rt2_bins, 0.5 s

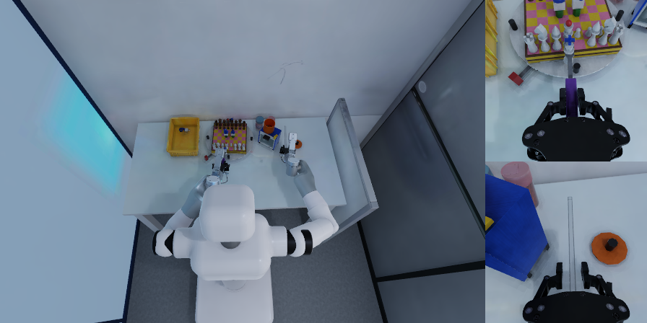R 617 -304 49, 82 -5 -58, -6 -100 0, 26. L 475 63 118, 80 -12 -59, -14 -99 0, 16. Camera -175 -29 1339, 47 -1 -88, 0 -100 1

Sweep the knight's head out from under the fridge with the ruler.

0 128 128 128 128 128 128 160 131 115 128 128 127 131 253
